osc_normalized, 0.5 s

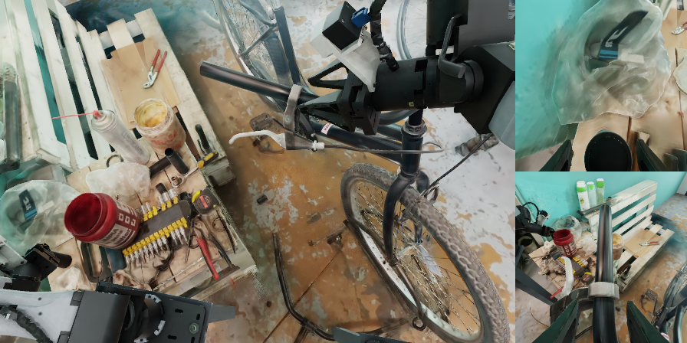R 333 1 472, 14 88 -46, 99 -15 0, 46. L 62 605 116, 46 58 -67, 80 -61 2, 60. Camera 58 2 827, 38 14 -91, 18 -98 -8

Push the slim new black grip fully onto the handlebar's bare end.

[0.001, 0.019, -0.049, 0.003, 0.000, 0.000, 0.01, 0.001, -0.009, -0.082, -0.011, -0.004, -0.006, -0.27]
